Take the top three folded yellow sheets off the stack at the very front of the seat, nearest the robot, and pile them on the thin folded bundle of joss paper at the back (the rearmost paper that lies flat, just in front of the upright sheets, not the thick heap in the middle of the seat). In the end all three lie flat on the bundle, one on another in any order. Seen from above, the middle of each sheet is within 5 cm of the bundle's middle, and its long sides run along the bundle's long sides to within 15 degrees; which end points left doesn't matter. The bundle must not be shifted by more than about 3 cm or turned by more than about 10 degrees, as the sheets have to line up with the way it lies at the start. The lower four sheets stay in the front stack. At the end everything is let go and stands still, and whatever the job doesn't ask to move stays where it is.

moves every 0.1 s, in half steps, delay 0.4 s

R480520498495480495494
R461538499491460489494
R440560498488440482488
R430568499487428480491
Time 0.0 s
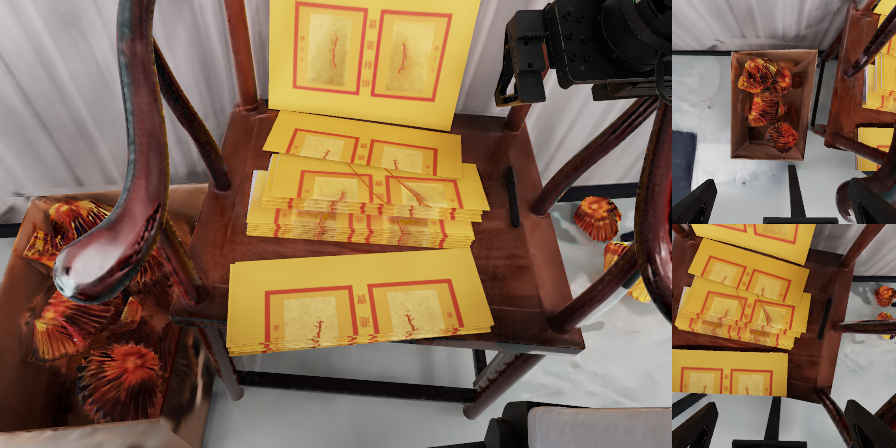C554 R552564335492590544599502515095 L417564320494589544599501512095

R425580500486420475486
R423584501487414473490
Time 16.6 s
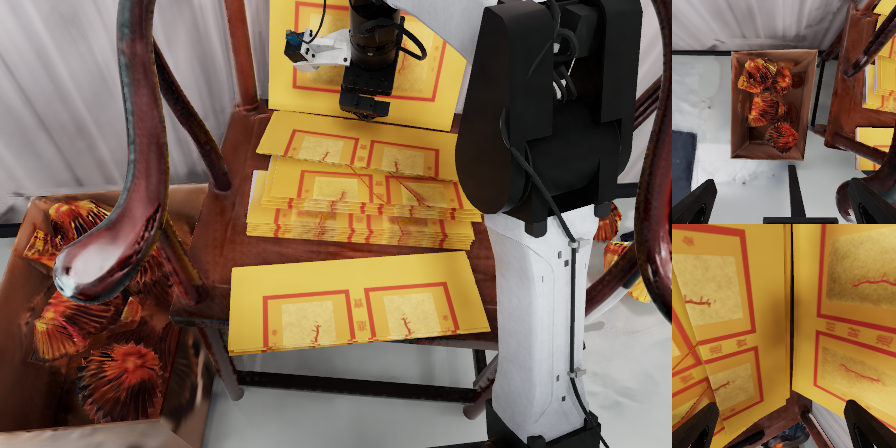C554 R517605389509590542516457589094 L417564320494589544599501512095

hold
hold
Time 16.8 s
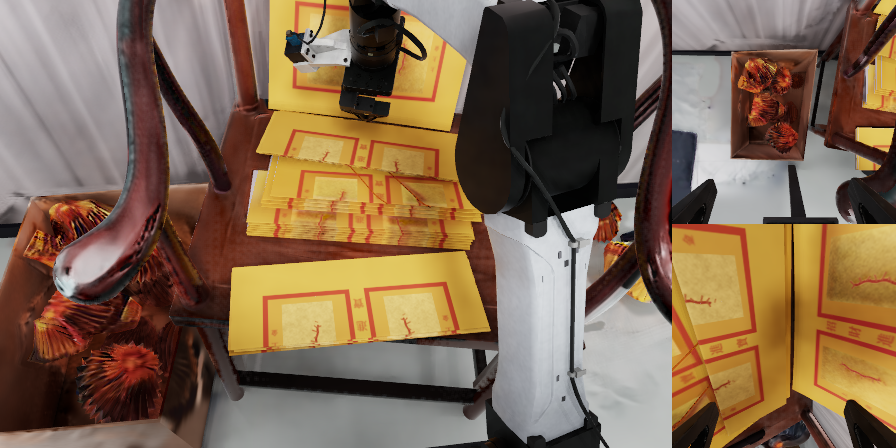C554 R518606389509591541516458589094 L417564320494589544599501512095

hold
hold
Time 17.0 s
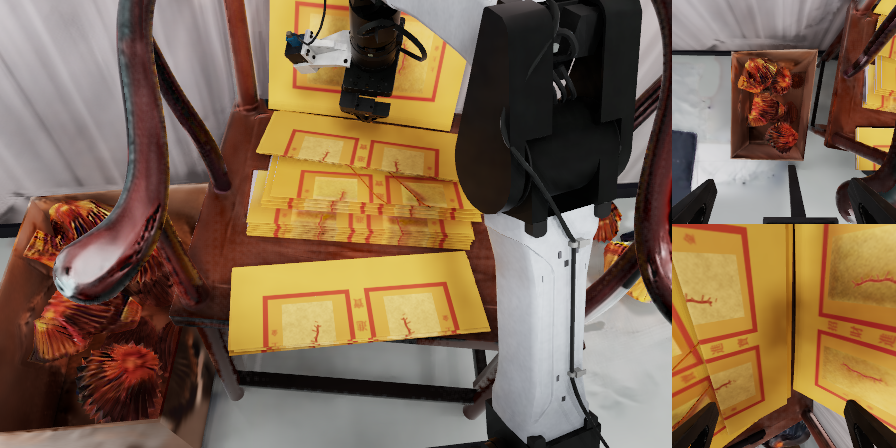C554 R518606389509591541516458589094 L417564320494589544599501512095

hold
hold
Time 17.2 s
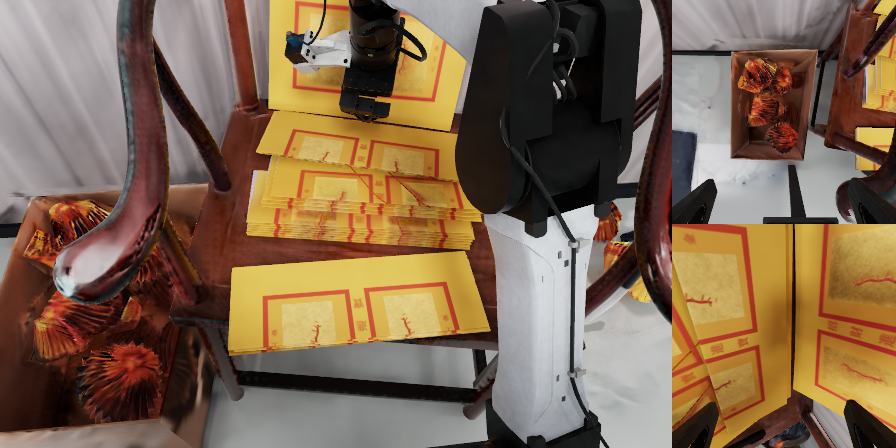C554 R518606389509591541516458589094 L417564320494589544599501512095

hold
hold
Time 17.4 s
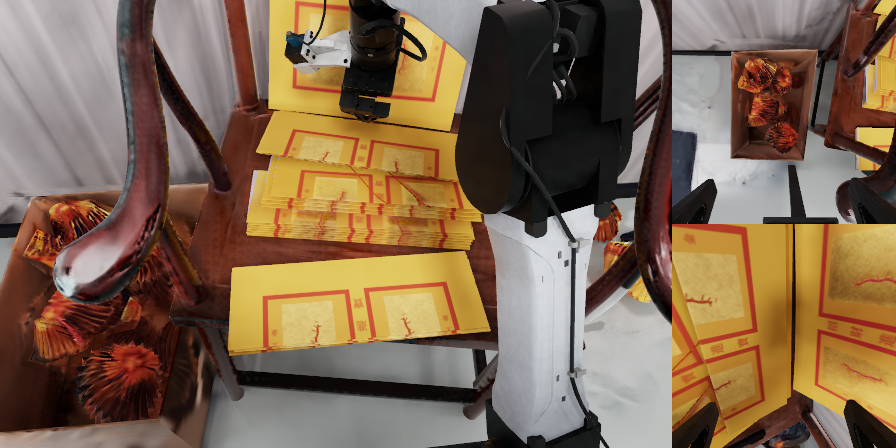C554 R518606389509591541516458589094 L417564320494589544599501512095

hold
hold
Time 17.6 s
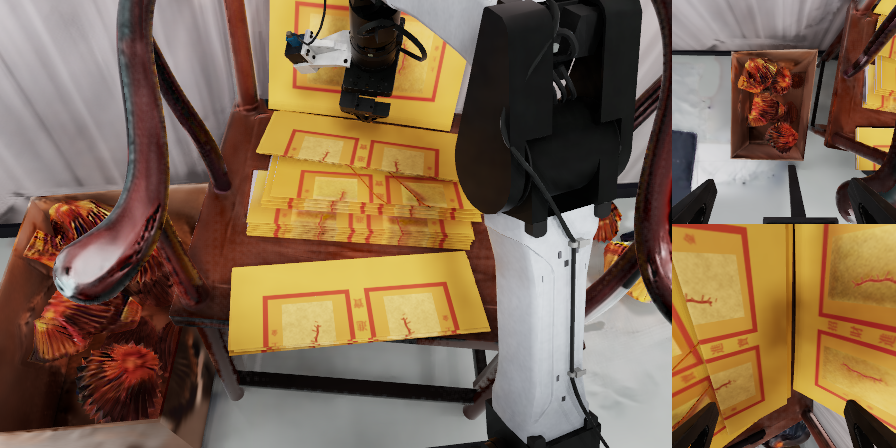C554 R518606389509591541516458589094 L417564320494589544599501512095

hold
hold
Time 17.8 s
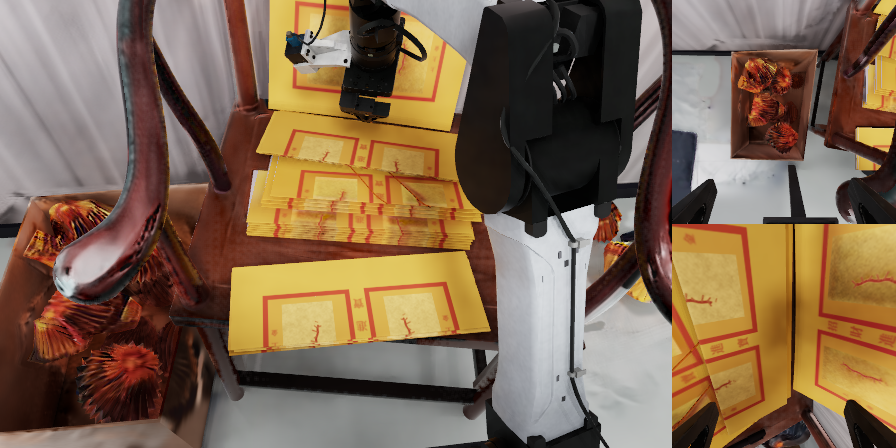C554 R518606389509591541516458589094 L417564320494589544599501512095

done
